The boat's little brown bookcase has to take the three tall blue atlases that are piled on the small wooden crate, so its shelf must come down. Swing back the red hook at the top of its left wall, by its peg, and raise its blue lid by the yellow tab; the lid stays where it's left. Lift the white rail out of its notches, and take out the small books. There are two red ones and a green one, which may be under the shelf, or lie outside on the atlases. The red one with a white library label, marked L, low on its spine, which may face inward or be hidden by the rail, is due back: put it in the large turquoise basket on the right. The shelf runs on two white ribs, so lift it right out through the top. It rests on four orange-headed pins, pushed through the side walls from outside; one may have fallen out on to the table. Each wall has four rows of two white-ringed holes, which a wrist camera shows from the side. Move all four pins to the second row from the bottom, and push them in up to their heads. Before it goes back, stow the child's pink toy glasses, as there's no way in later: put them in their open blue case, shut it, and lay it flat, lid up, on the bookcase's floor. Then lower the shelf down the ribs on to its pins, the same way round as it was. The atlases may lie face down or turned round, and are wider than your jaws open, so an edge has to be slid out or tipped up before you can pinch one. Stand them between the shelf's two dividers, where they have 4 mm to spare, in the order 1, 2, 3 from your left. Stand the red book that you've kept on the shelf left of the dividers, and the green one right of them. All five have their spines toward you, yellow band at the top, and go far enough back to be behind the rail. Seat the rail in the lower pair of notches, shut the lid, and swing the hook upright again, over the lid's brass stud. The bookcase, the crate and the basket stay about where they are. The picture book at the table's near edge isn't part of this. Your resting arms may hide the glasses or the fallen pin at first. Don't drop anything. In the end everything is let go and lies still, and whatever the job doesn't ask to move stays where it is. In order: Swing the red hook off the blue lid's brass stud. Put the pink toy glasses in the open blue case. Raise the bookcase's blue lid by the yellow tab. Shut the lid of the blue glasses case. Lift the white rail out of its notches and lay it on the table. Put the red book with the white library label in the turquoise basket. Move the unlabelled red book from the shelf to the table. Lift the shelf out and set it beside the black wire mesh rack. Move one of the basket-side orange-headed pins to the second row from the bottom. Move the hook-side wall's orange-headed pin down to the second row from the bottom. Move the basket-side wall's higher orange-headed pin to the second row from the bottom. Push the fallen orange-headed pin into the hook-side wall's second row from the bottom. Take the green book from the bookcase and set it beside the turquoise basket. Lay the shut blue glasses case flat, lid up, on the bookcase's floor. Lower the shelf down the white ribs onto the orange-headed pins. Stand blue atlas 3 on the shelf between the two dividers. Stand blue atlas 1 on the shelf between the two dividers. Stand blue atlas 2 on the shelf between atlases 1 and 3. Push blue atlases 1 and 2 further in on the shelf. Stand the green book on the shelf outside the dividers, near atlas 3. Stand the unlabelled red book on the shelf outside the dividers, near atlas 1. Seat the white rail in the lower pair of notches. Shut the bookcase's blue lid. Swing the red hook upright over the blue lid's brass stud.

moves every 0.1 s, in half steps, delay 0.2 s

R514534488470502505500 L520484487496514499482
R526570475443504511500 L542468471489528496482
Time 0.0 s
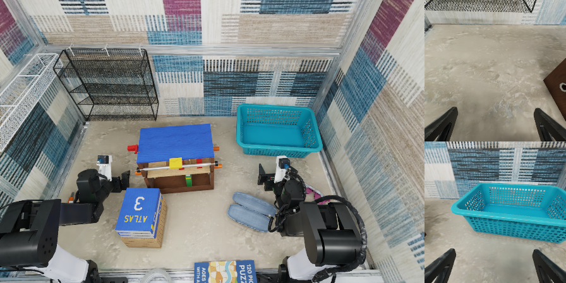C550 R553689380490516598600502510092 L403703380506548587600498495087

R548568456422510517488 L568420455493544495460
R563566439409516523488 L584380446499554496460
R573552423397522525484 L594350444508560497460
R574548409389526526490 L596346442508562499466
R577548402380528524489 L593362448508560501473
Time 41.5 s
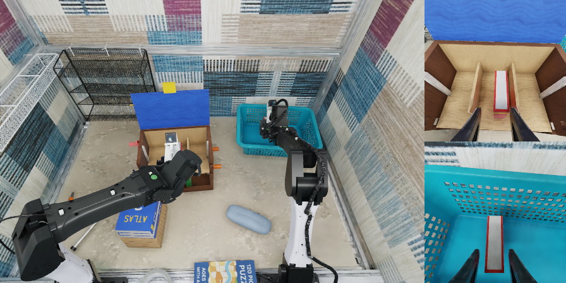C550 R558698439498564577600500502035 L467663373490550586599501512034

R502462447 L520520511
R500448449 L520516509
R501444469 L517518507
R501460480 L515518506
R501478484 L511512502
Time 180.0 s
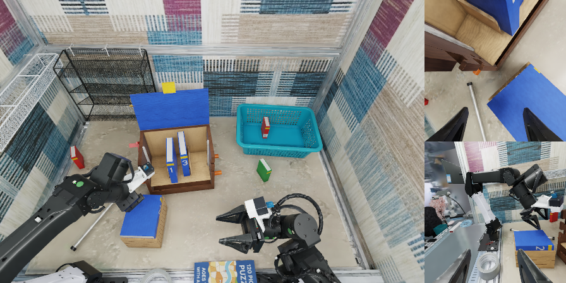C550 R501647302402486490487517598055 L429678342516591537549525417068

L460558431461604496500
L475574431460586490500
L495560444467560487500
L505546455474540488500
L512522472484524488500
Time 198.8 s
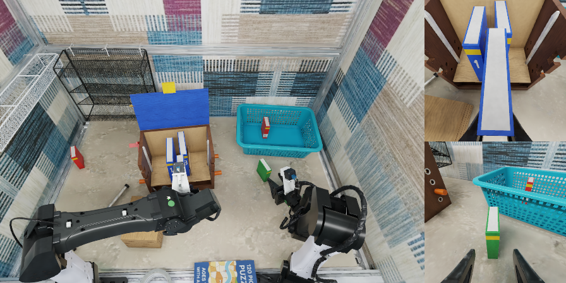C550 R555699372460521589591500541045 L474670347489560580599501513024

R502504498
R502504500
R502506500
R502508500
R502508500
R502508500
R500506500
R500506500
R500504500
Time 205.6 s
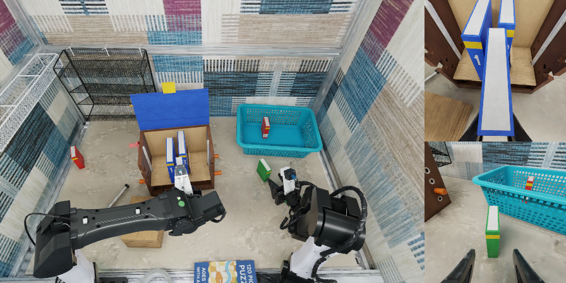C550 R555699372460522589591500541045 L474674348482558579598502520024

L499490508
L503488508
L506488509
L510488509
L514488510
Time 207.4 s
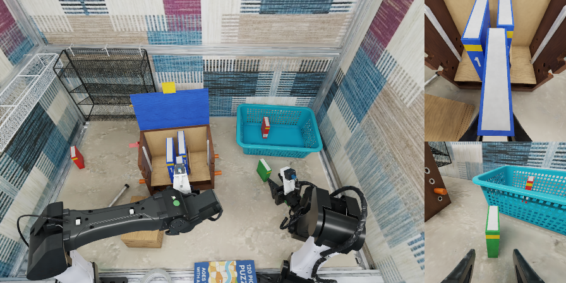C550 R555699372460522589591500541045 L473673347486560579599504515024

L484494503
L488490504
L495490505
L497492505
L499494504
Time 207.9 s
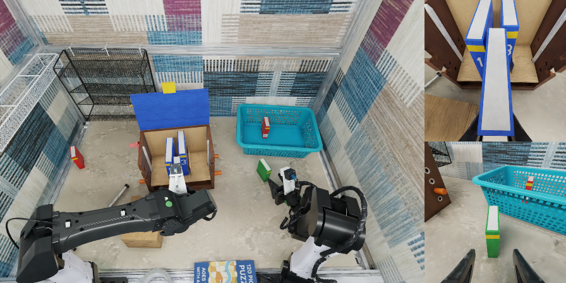C550 R555699372460522589591500541045 L471673347487560579599503514024

L499494504
L499494504
L499494504
L498494502
L498496502
hold
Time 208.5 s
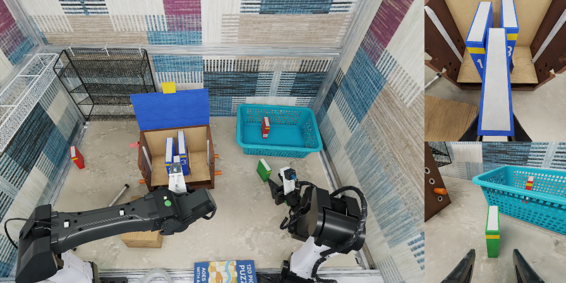C550 R555699372460522589591500541045 L471672348487560579599503513024

hold
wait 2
R487528472470512515500 L505490479499498496490
R473554446442522528500 L507480458499496492490
R441528439428528532500 L509482434499496494490
R422502446424532531500 L509486418499496496490
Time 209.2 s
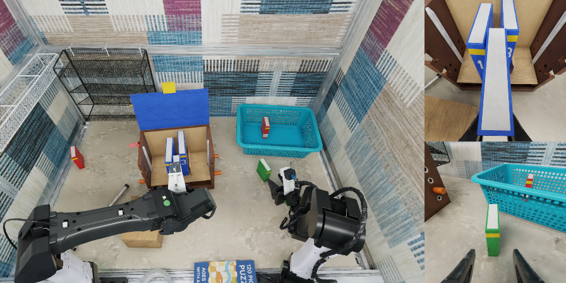C550 R553700369461527588592506538045 L471672346487560579599502514024

R404478455423532527494 L508492410
R404472461421534523494 L505498408500494502490
R404484459413538514494 L503498429503494506490
R410490456414540506500 L500502447503496508490
R410482456418540497500 L492502475506496509490
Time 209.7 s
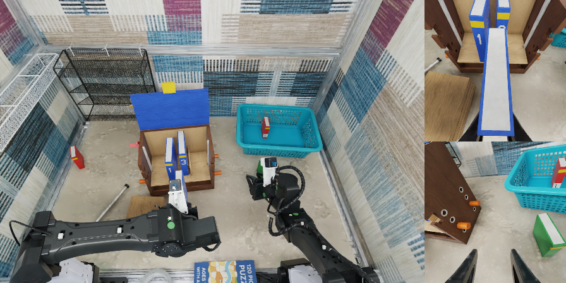C550 R526683364458546578590531530038 L475670328493563577599497511024

R414470455428540491500 L492498489506496509490
R415458461438538482500 L495498497505496507490
R416448467447532474500 L498498498506498509490
R416448497465520457500 L500498500506500509490
R416448522481508444500 L500498500506500509490
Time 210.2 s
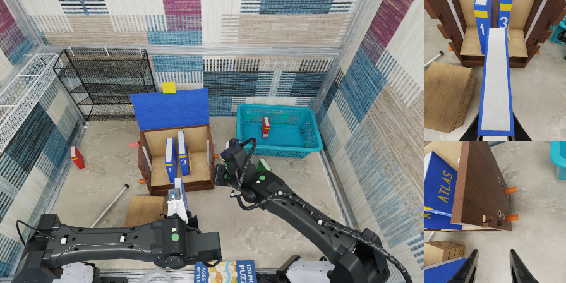C550 R493667361467575558593536506037 L474671325491563577599497514024

R427468536498496438500 L500498500505500507490
R437484539510486436500 L500496500505500505490
R463502524510488448500 L498496500
R475502518510490462500
R501502506506496473500
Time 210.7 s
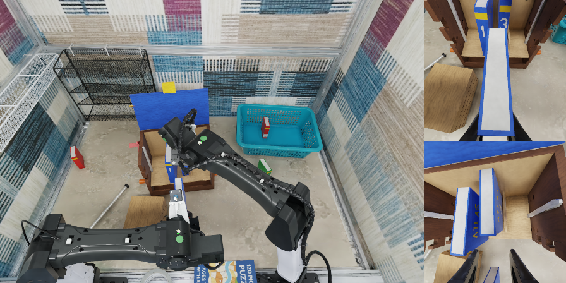C550 R470660370483580557599511512037 L474670325489561578599501514024

R514498500505498481500
R522498496504500485500
R519498495502500488500
R517498495502500489500
R517498495500500490500
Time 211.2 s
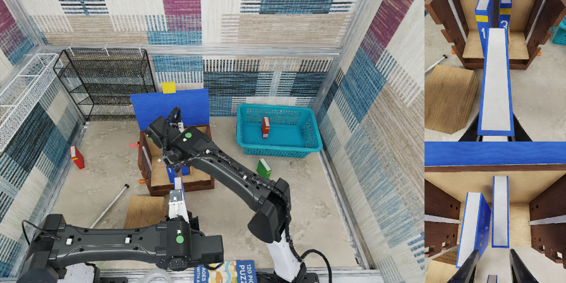C550 R469661371487580559599505514037 L474670325489561579599501514024

R513498496501500492500
R509496494
R504494497
R502494498
R500494500
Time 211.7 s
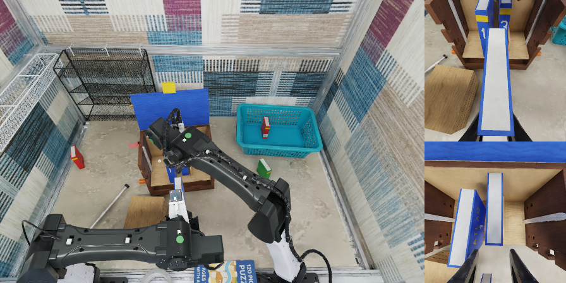C550 R471661371491581558599500515037 L474670325489561579599501514024

R500494502
R500494500
R500494500
R500494500
R500496500
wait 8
R496508511
R491518522503500504500
R490530528
R489540530
R495536529
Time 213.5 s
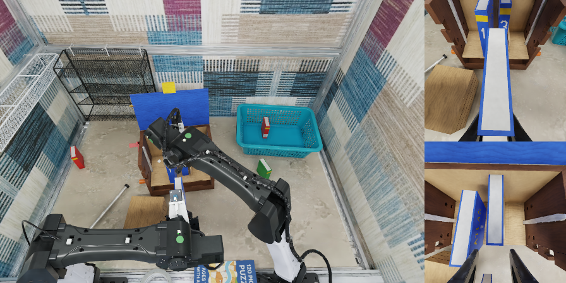C550 R470662371490580559599501515037 L474670325489561579599501514024

R494534527498500500500
R493530519498500500463
R492526511496498499463
R491528510496498499476
R491528510496498499476
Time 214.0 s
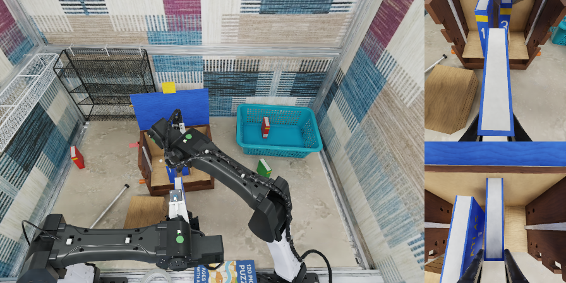C550 R470664374490579560599501514024 L474670325489561579599501514024

R491528510496498499476
R495526509
R499526508
R503526508
R510526509
R508526509
R505526507
R503526508
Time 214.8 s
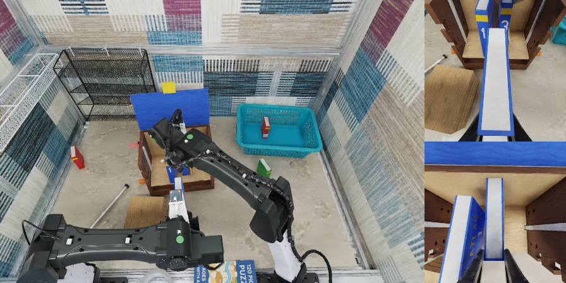C550 R471664375489579560599502515024 L474670325489561579599501514024

R503526508
R503526508495500497514
R503526508495500497511
R503526508495500497509
R501518504
R495512497
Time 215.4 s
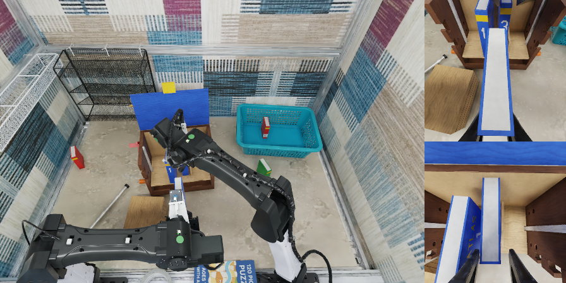C550 R472666376490580559599502515034 L474670325489561579599501514024

R495506495
R498480478
R500456462
R505450459
R510448462
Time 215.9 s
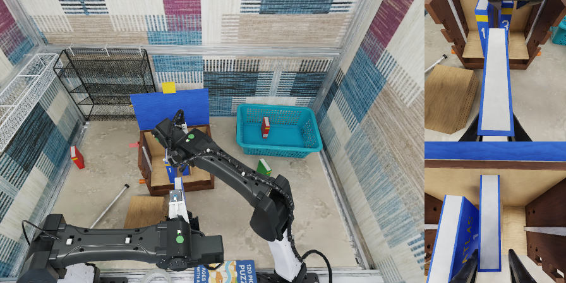C550 R471666374489581558599501516034 L474670325489561579599501514024

R516462475
R522468484502506500500
R516464489504506501500
R515466492504506501500
R515466492504506501500
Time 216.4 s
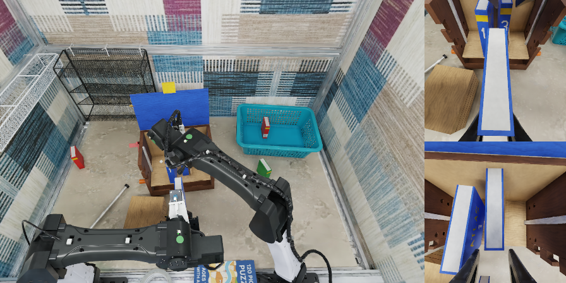C550 R471664371490582557599500517034 L474670325489561579599501514024

R513466492505506503500
R511472492505506503500
R509478492
R507480495
R504484499
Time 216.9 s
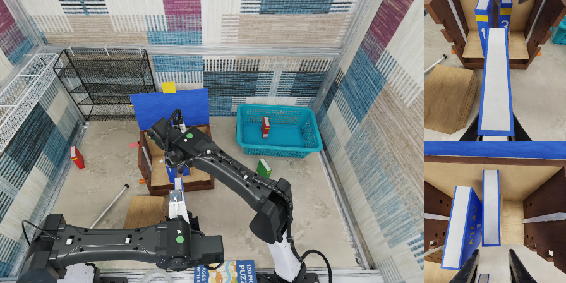C550 R472662371491581558599500515034 L474670325489561579599501514024

R502492502
hold
R498504500
R498504500
R500504500
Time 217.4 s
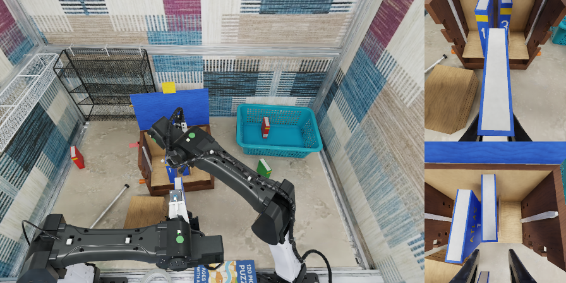C550 R473659370491580559599501514034 L474670325489561579599501514024

R498504500
R498504500
R498504500
hold
R498504500
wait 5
R494524511500498498500
R490544524
R487548533
R482540537
R481532535
R483534531
R485528523498498500466
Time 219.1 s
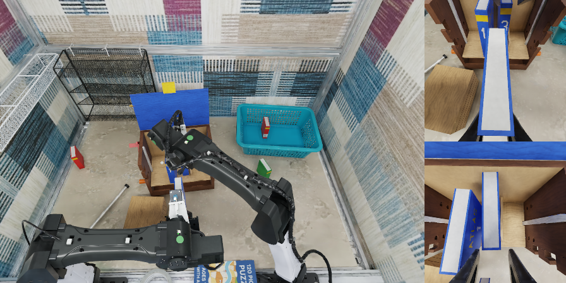C550 R471664373491580560599501514034 L474670325489561579599501514024

R488522516498498500466
R490518514498498500476
R490518514498498500476
R490518514498498500476
R493514509
R497508505498500498490
R501508506
R505508505
R505508505
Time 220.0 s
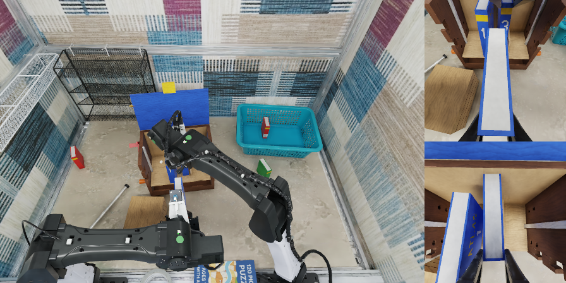C550 R471665374491580560599501514024 L474670325489561579599501514024

R505508505
R503514506
R503518506
R503518506
R503518506
R503518506
R503518506
R503518506
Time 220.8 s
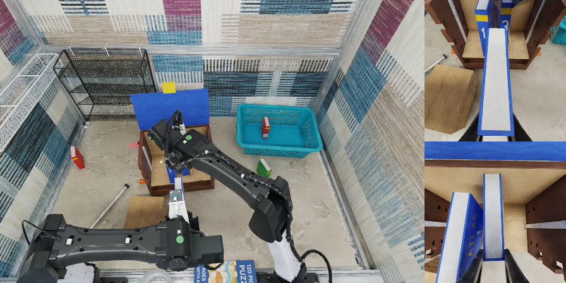C550 R471665374491580560599501514024 L474670325489561579599501514024

R503518506
R503518506
R503518506
R504512501
R506504497
R503496495
R501488494500500500490
R501488494
R501488494
R507490493500504500490
R511490494500508500490
R511490494500510500490
R513492496500510500490
R513492496500508498490
R512492496502506498490
R512492496502506498490
R512492496502506498490
R512498496502506498490
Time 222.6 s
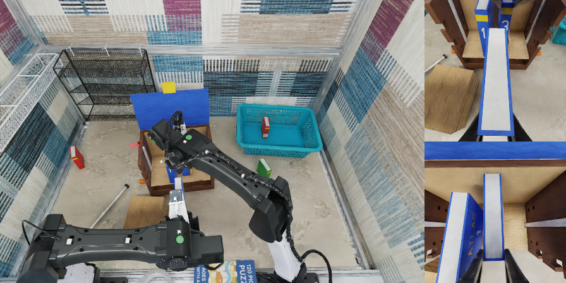C550 R471665374491580559599502512024 L474670325489561579599501514024

R512504496501504496490
R510504496
R508502497
R508502497
R508502497
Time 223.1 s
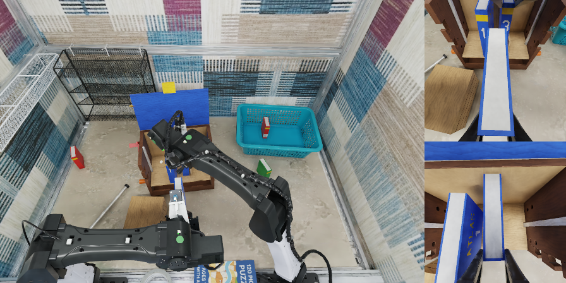C550 R472665374492580560599502511024 L474670325489561579599501514024

R508502497
R507504495
R508502497
R508502497
R508502497
R506502497
R506502497
R506502497
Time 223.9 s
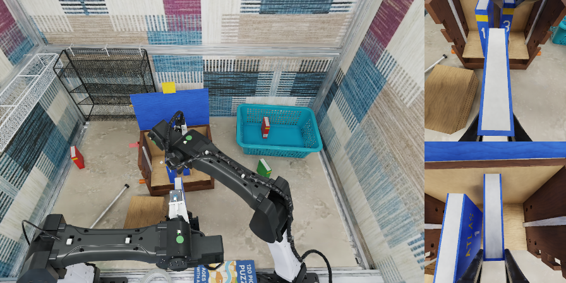C550 R472665374493579560600502510024 L474670325489561579599501514024

R506502497
R504502497
R504502497
R504502497
R504502497
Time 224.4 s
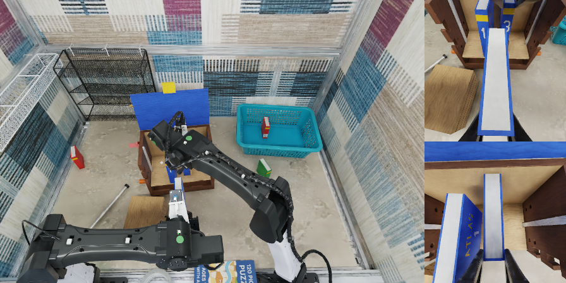C550 R472665374493579561600501510025 L474670325489561579599501514024

R504502497
R504502497
R502502498
R502502498
R502502498
R504502497
hold
R502502498
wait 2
R502502498498500500514
R502502498498500500510
R502502498498500500509
R487492506503500508500
R482488511506500511500
R482488511506500511500
R487462492506502511500
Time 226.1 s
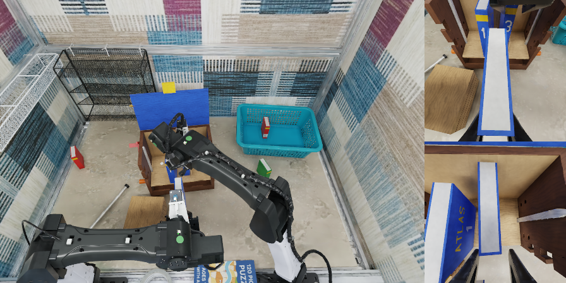C550 R475667372497581558599497510034 L474670325489561579599501514024

R490436473506502511500
R500424465507502515500
R508422460509502517500
R561436474514504526500
R604450491522506533500
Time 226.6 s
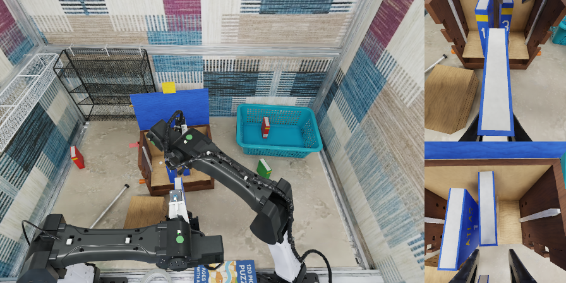C550 R474658368492579561599502510034 L474670325489561579599501514024

R629474495532496535500
R623474508545484539500
R603498512554470536506
R584510521560462533506
R576520528567456528507 L498500525500502500490
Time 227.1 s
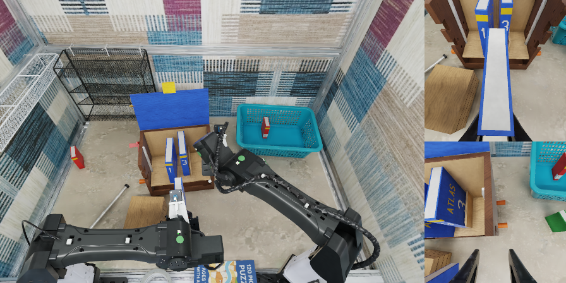C550 R509664362483568571599512511038 L474670325489561579599501514024

R570516533573452523500 L498502547500506500490
R568502532583448515500 L493500566500506498490
R569486527593446509500 L490494577
R578488522595448497500 L495494572501504496490
R585492513595450485500 L501498567
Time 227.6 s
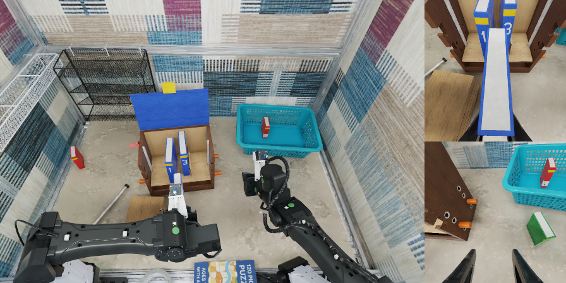C550 R534683364472547583596514524043 L471672333488561578599502514024

R580508515580458479500 L505498556
R582526519567466477500 L508494549501504496490
R549524528546474486500 L509488541503502493490
R518520538529482493500 L508486535503502491490
R489484532527482494500 L508486525503502491490
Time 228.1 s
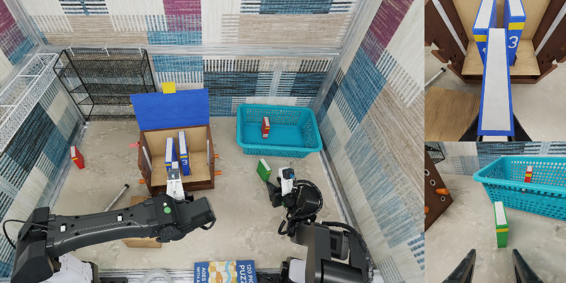C550 R556701367466531589594508533043 L469673343487561578599505513024

R480446530531484493500 L509486519503502491490
R485444521529486493500 L510488513503500491490
R485464510520488497500 L508488511503500491490
R485472507514488498500 L506488511503500491490
R485476505512488498500 L506488511503500491490
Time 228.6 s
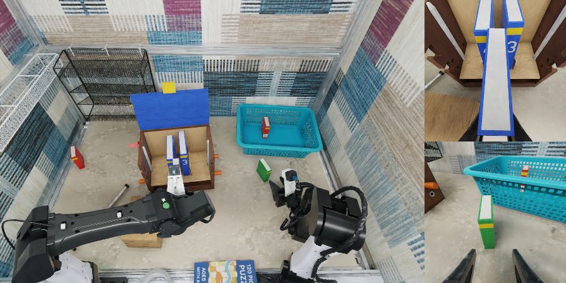C550 R557702371465526590593503536043 L470673345487561578599505512024

R487482504510490498500 L506488509503500491490
R490488504506494499500 L505490505503500493490
R494494503 L503492504
L502494502
hold
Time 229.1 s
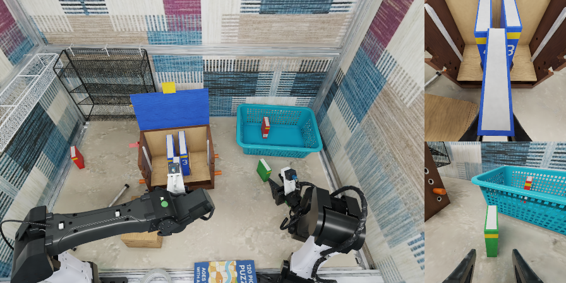C550 R555699371460521589591500541043 L471672346490561578599501512024

R502504500
R502504500
R502504500
R502504500
R502504500
R502504500
R502504500
R502504500
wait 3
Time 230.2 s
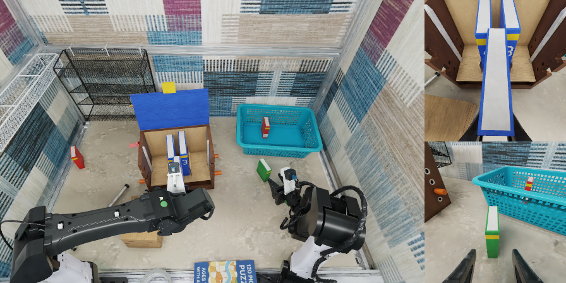C550 R555699371460522589591501541043 L471671346490561579599501512024

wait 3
L499500496502498500490
L501502492502496502490
L505502493
L510502496
L514506500
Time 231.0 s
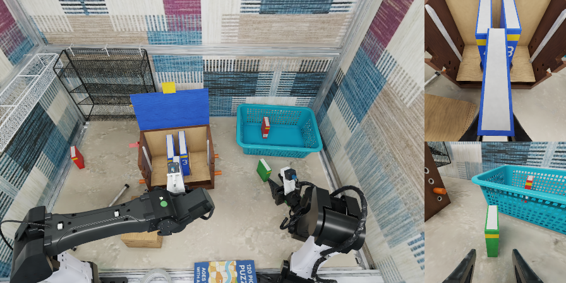C550 R555700371460522589591501541043 L470671346490561578599500513024

L516514499501500506490
L510518498501500508490
L508518497501500508490
L507516503501500508490
L508516511501502508490
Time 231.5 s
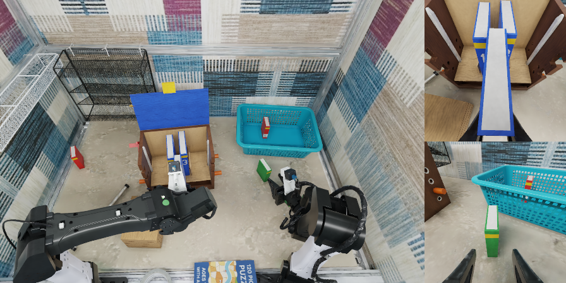C550 R555700371460522589591501541043 L472670346490561579599498514024

L508514511501502506490
L505514515501500506490
L501514518501500506490
L501516516499500506490
L504516512499500506490
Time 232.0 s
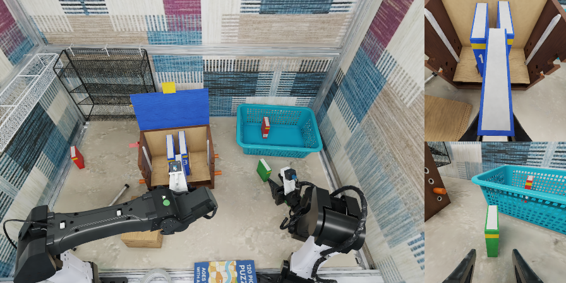C550 R555700371460522589591501541043 L472669348490560579599498514024

L507518505499502506490
L503518504
L498518502
L494518501
L488518500
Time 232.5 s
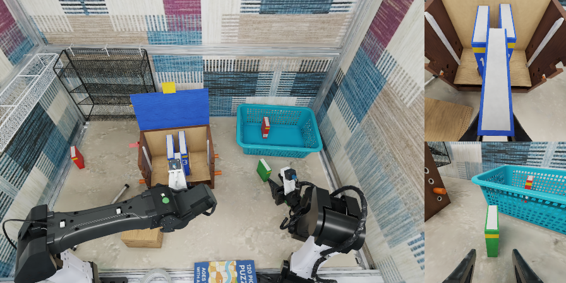C550 R555700371460522589591501541043 L472669348490560579599498513024

L484518499
L479516497
L486512498
L490512500
L494514499
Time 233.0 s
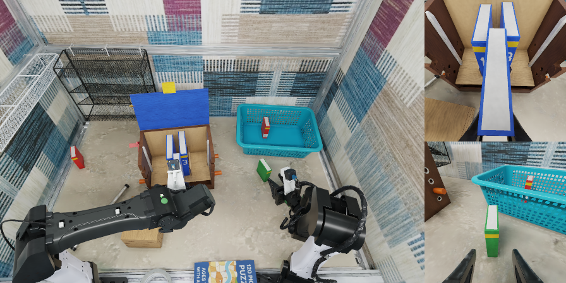C550 R555700371460522589591501541043 L470670348490560579599499513024

L496516499
L494514499
L494514499
L496512499
L498506498
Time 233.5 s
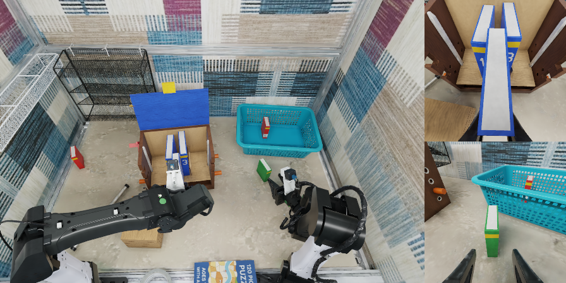C550 R555700371460522589591501541043 L470671348489560579599500513024

hold
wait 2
L499502504
L499502508
L500502512
L500502512
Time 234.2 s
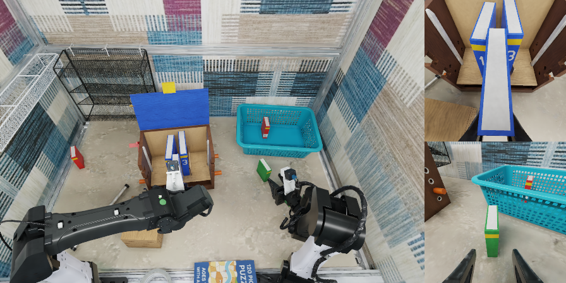C550 R555699371460522589591501541043 L470671349489560579599501513024

L500502514
L503504516
L503504520
L503506520
L505506515
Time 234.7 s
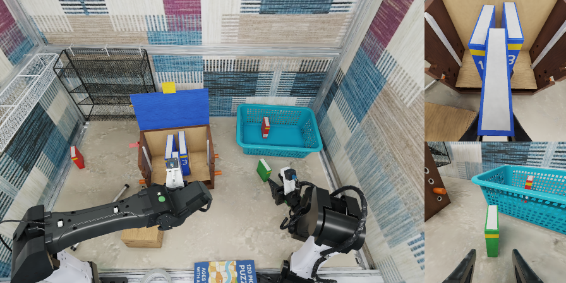C550 R555699371460522589591501541043 L469671352490560580599500513024

L505508515
L505510517
L505510517
L505512519
L505514519
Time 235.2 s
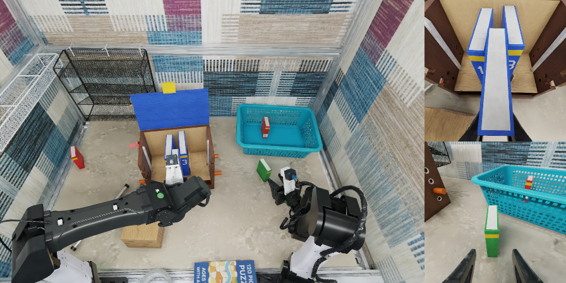C550 R555699371460522589591501541043 L469671354490560580599499513024

L507514521
L507516521
L508518523
L507518521
L508518523
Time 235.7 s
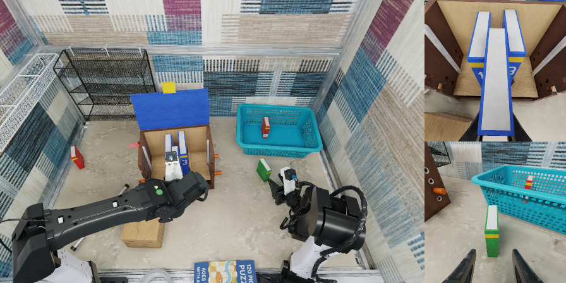C550 R555699371460522589591501541043 L469671357490559580599499513024

L508518523
L508518523
L508516523
L508516523
L508516523
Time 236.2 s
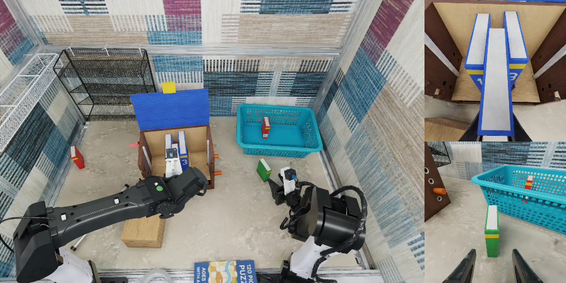C550 R555699371460522589591501541043 L468671360490560580599500513024

L506516523
L504516524
L502516524
L503516518
L504516513
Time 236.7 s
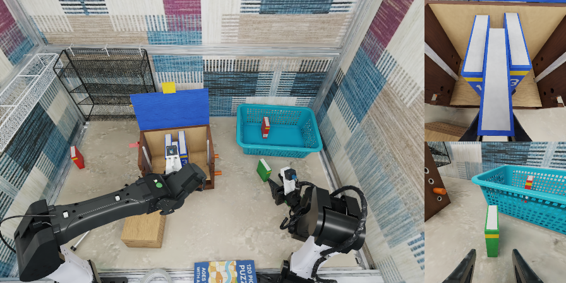C550 R555699371460522589591501541043 L468672363490560580599499513024

L506518509
L505518507
L506518509
L505518507
L505514507
